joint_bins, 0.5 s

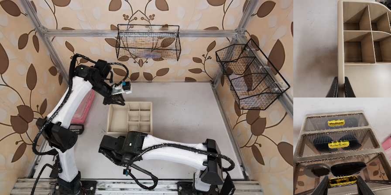R joints 80 98 94 -72 34 -103, 157 27 214, 58 11 -81, 1 99 14, 47. L joints -21 112 127 -92 35 65, 328 70 279, -3 -60 -80, -100 2 2, 9. Camera -129 -58 883, 63 1 -78, 1 -100 -1

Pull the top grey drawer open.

127 138 140 122 129 135 113 130 138 144 125 130 137 8
